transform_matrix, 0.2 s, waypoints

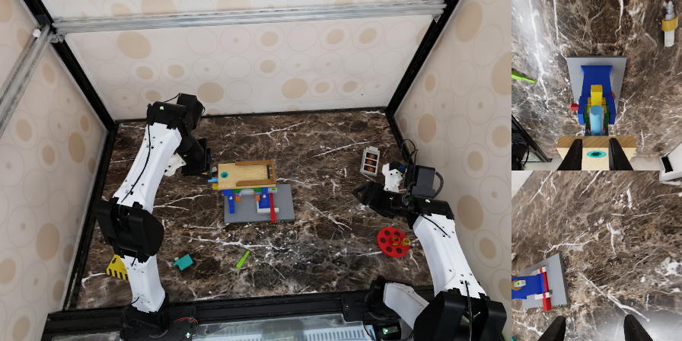R 278 -295 146, 59 34 -73, -24 -79 -56, 47. L 347 150 215, -1 -27 -96, 100 -1 -1, 23. Camera -113 46 927, 54 -4 -84, -7 -100 0
right matrix: 0.773 -0.238 0.588 0.278 -0.504 -0.794 0.341 -0.295 0.385 -0.560 -0.734 0.146; gripper: 0.047
left matrix: 0.008 1.000 -0.008 0.347 0.964 -0.010 -0.265 0.150 -0.265 -0.006 -0.964 0.215; gripper: 0.023

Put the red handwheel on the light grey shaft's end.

right matrix: 0.562 -0.636 0.528 0.260 -0.819 -0.517 0.250 -0.334 0.114 -0.573 -0.811 0.129; gripper: 0.042
